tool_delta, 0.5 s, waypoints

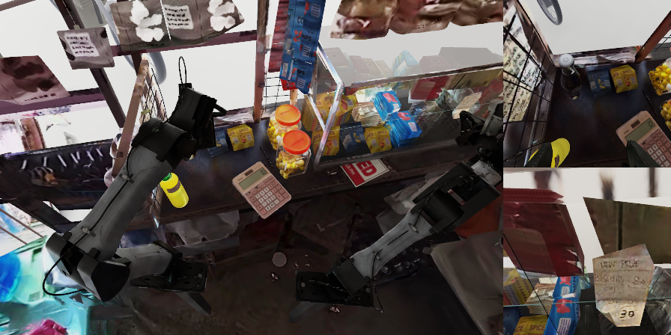R 627 691 596, -20 3 98, 98 5 20, 0. L -142 622 477, -9 72 69, 99 1 12, 64. Camera 919, 1 86 51, 100 -1 0

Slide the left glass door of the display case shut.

R521495507502502496501 L500499500501500499501
